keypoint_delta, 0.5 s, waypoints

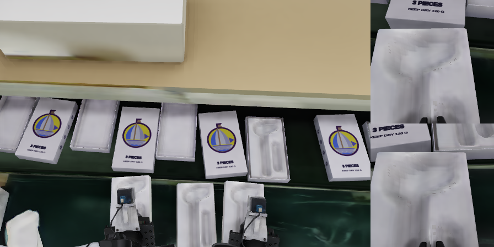R 144 789 166, 8 68 73, 99 0 -10, 10. L -128 783 184, -6 68 73, 100 1 7, 10. Camera 857, -1 88 48, 100 1 0

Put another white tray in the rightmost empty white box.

R453419566491506492482510493 L463421572493513488502508492
